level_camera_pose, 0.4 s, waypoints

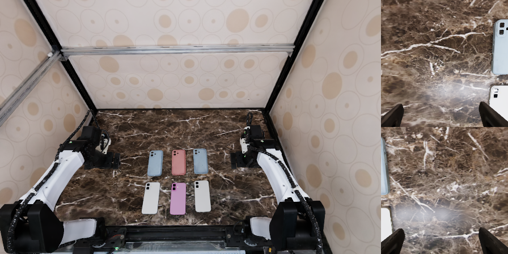R 237 742 401, 0 96 28, 100 -1 2, 94. L -371 738 396, 0 96 28, 100 0 1, 94. Camera 885, 0 77 64, 100 0 0
R559685350500596528600499502094 L407685349500596528600500501094

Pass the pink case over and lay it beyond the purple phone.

R559685351500596528600499502095 L407685349500596528600500501095
